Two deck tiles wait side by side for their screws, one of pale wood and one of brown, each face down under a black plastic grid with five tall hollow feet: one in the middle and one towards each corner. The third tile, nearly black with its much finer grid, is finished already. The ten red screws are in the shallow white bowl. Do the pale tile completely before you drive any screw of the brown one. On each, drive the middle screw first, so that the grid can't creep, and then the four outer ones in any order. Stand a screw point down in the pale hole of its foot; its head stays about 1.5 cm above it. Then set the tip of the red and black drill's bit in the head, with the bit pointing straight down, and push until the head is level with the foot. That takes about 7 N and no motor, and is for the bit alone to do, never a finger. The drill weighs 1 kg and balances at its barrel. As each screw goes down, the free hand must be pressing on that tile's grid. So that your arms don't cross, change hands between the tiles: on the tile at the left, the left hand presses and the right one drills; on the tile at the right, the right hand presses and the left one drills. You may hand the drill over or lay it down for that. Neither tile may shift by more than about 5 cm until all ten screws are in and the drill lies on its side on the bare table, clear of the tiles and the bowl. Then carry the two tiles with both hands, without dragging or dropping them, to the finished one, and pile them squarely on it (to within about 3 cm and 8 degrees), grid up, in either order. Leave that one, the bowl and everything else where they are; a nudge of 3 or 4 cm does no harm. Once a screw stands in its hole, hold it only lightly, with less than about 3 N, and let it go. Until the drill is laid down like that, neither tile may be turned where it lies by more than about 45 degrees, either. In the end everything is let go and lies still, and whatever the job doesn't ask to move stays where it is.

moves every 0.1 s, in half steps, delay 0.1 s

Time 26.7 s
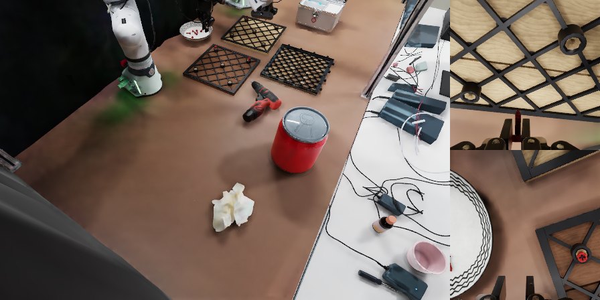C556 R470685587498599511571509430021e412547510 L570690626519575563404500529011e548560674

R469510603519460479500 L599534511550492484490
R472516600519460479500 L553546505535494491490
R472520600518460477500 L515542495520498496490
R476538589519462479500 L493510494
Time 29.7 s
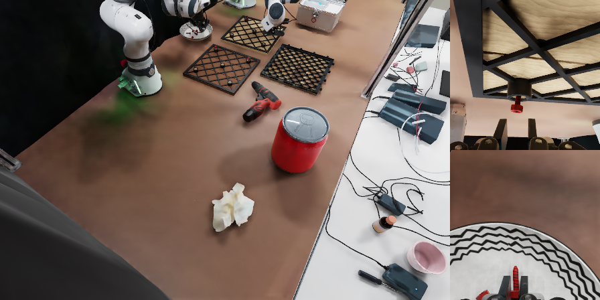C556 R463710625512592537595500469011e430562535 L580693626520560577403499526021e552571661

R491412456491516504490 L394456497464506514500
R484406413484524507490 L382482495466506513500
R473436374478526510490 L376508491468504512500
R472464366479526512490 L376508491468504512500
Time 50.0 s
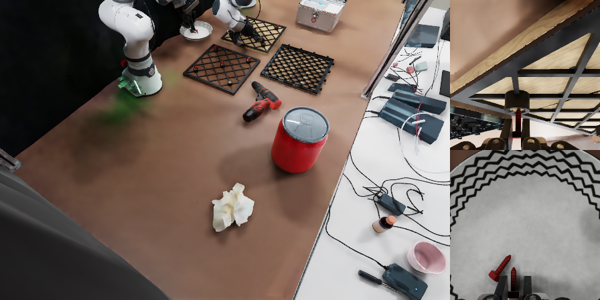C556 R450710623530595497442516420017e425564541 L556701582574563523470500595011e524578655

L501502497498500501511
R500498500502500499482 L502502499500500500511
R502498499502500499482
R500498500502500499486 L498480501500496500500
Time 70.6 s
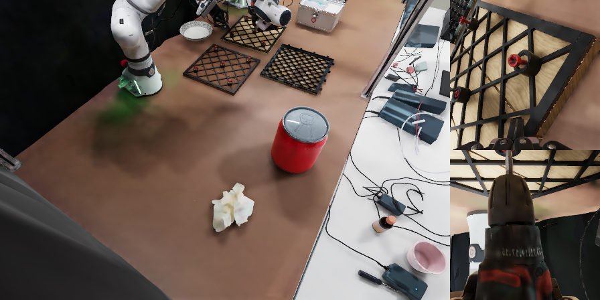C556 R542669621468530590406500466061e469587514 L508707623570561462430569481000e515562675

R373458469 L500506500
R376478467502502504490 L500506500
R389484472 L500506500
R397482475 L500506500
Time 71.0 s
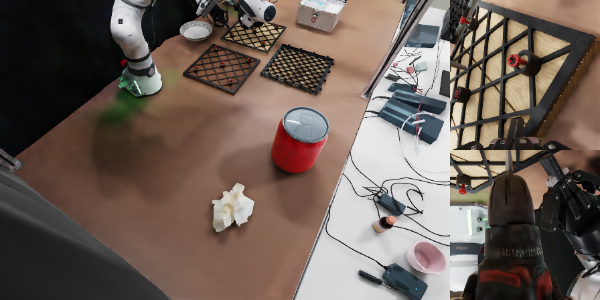C556 R517667615467530589406498466061e458571511 L508707623570561462430569481000e515562675

R434490485 L500506500
R464500494503502503490 L500506500
R496496502 L500506500
R501488502 L500506500
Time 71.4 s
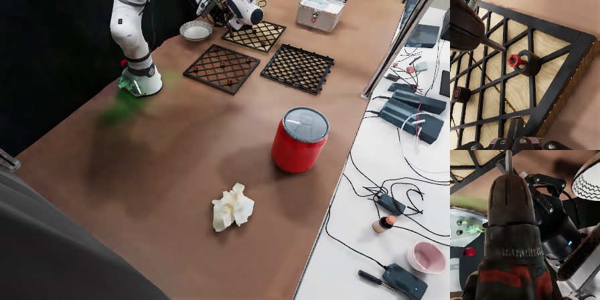C556 R508669612467530590406497466061e453566509 L508707623570561462430569481000e515562675

R502478504 L500506500
R499476503 L500506500
R496480502 L500506500
R496480502 L500506500
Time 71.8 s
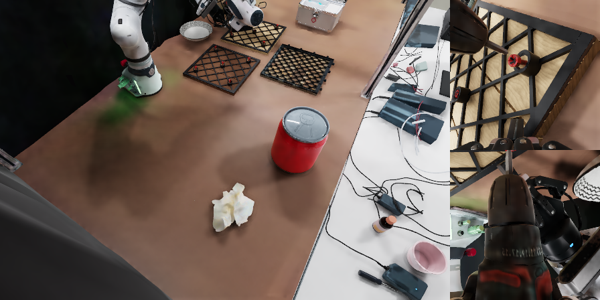C556 R508668612467529590406497466061e453566509 L508707623570561462430569481000e515562675

R498486501 L500506500
R498494501 L500506500
L500506500
L500506500
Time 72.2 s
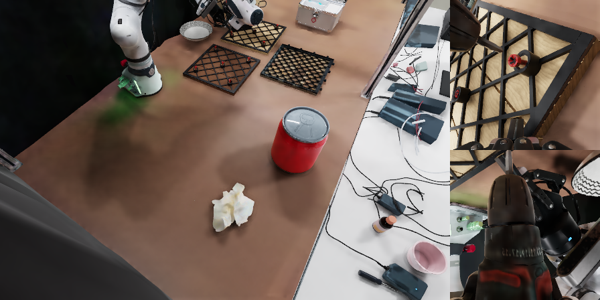C556 R508667612467528590406497467061e453566509 L508707623570561462430569481000e515562675

L500506500
L500506500
L500506500
R500508504 L500506500
R500518504 L500506500
R500524504 L500506500
R503526503 L500506500
R505520498 L500506500
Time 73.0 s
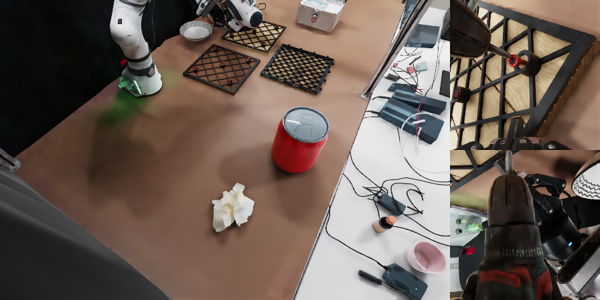C556 R507670613467528590406497466061e454567509 L508707623570561462430569481000e515562675

R508518494 L500506500
R508524492 L500506500
R506530493 L500506500
R500528496 L500506500
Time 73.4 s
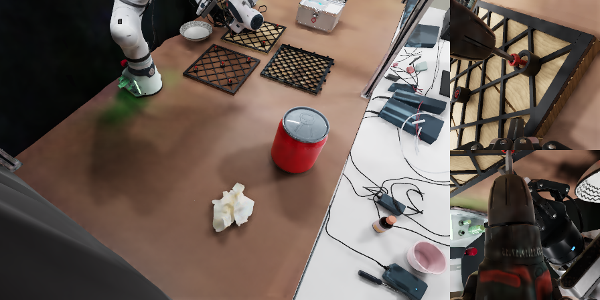C556 R509672612467527591406497467061e456569509 L508707623570561462430569481000e515562675

R497522499 L500506500
R499516498 L500506500
R499516498 L500506500
R499516498 L500506500
R499516498 L500506500
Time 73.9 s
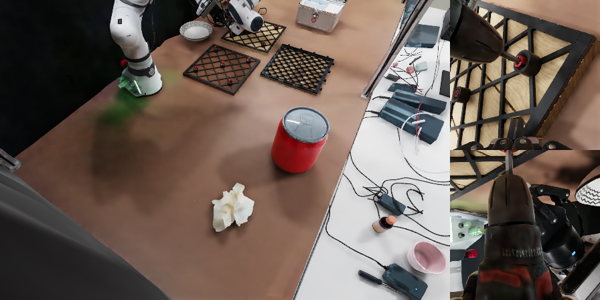C556 R509673612467527591406497467061e457570510 L508707623570561462430569481000e515562675

R500514500 L500506500
R499506498 L500506500
R499506498 L500506500
R499506498 L500506500
R500480500 L500506500
R501452502 L500506500
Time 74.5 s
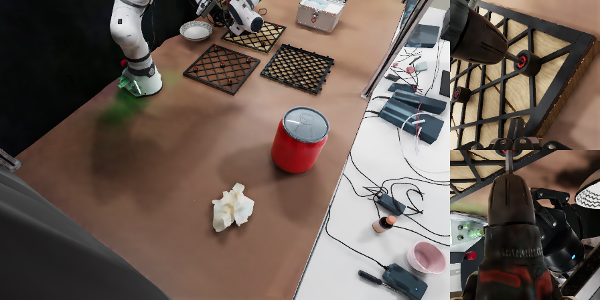C556 R509674612467528590406497466061e457569510 L508707623570561462430569481000e515562675

R517436534 L500506500
R534426566 L500506500
R548458595 L500506500
R553484599 L500506500
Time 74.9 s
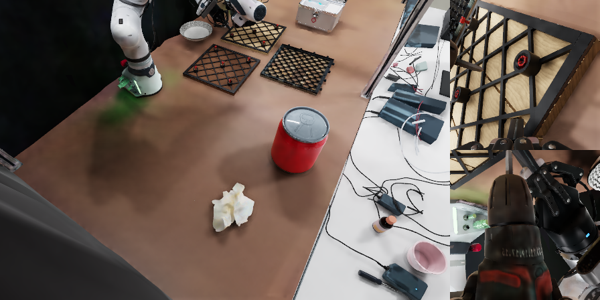C556 R516665625468530590406497467061e457572514 L508707623570561462430569481000e515562675

R554492597 L500506500
R555482596 L500506500
R554476598 L500506500
R554480598 L500506500
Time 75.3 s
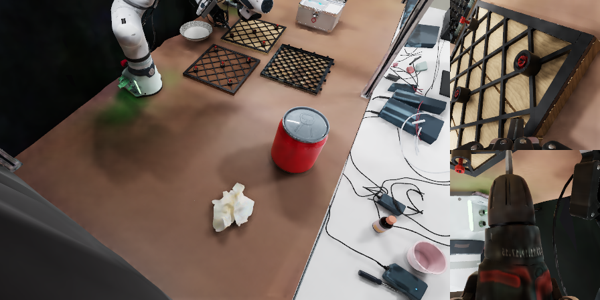C556 R525666642468529590406497467061e463583522 L508707623570561462430569481000e515562675

R551486591 L500506500
R550488583 L500506500
R532492552 L500506500
R518498527 L500506500
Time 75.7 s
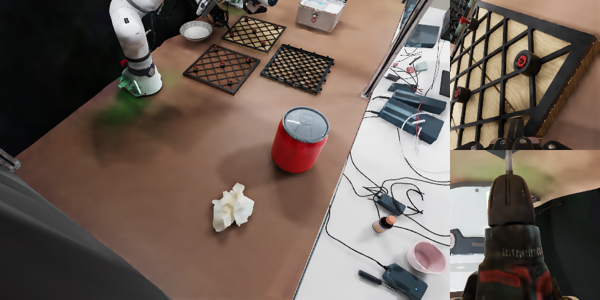C556 R534667658468529590406497467061e467596531 L508707623570561462430569481000e515562675

R504496505 L500506500
R504484500 L500506500
R502474504 L500506500
R499476503 L500506500
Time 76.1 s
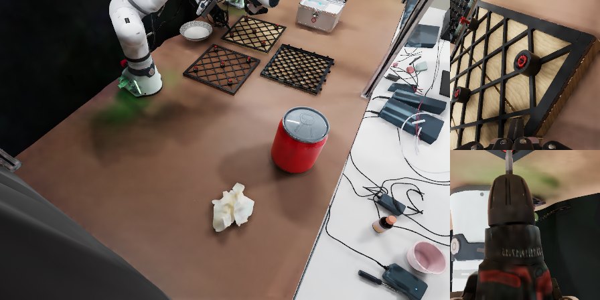C556 R534669658468530590406497467061e468600532 L508707623570561462430569481000e515562675

R499478503 L500506500
R501484502 L500506500
R502492499 L500506500
L500506500
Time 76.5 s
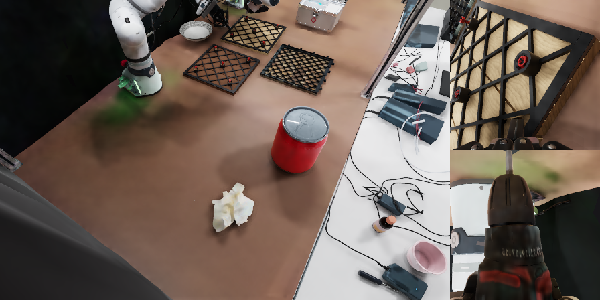C556 R534667658467528590406497467061e468599532 L508707623570561462430569481000e515562675

L500506500
L500506500
L500506500
L500506500
R500510500 L500506500
R500520500 L500506500
R501524502 L500506500
R503522501 L500506500
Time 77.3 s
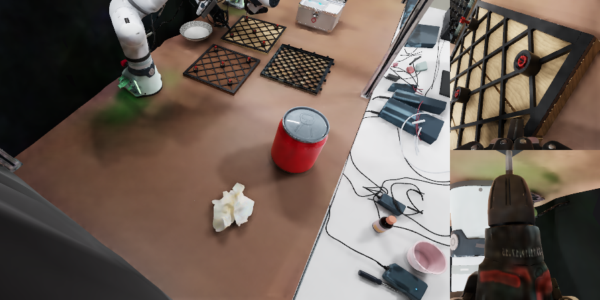C556 R534670658467528590406497466061e468600532 L508707623570561462430569481000e515562675

R502514504 L500506500
R497516503 L500506500
R496522502 L500506500
R500528500 L500506500
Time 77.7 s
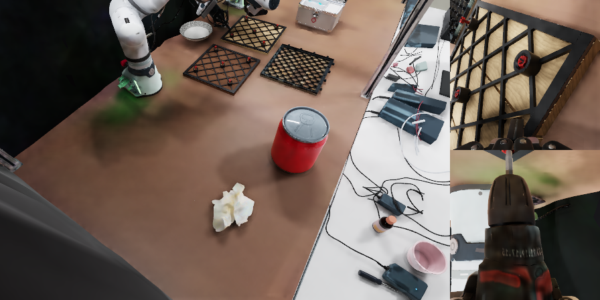C556 R534671659467527590406497466061e469602532 L508707623570561462430569481000e515562675

R500528500 L500506500
R500522500 L500506500
R500516500 L500506500
R500514500 L500506500
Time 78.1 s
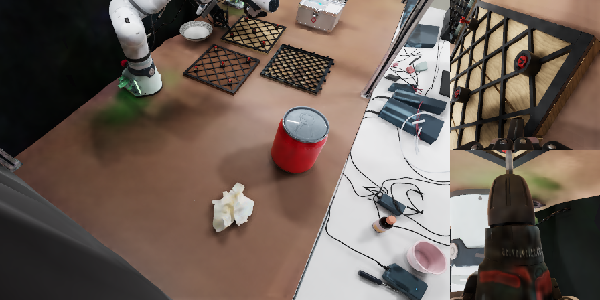C556 R534674658467527590406497466061e469603533 L508707623570561462430569481000e515562675

R500512500 L500506500
R500512500 L500506500
R500512500 L500506500
R500510500 L500506500
R500506500 L500506500
R500506500 L500506500
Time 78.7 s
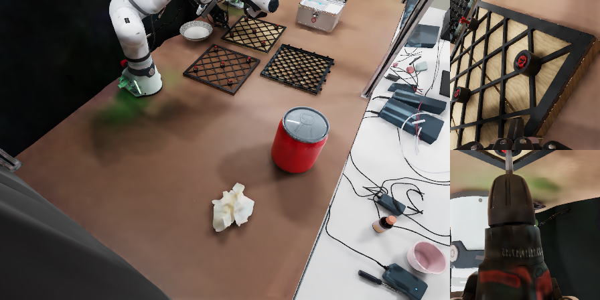C556 R534674659467528590406497466061e469603533 L508707623570561462430569481000e515562675

R499506498 L500506500
R499506498 L500506500
R499506498 L500506500
R499506498 L500506500
R499506498 L500506500
R501478497 L500506500
R503452497499504498490 L500506500
R538434481499514498490 L500506500
R569422467503522501490 L500506500
R595446452505526502490 L500506500
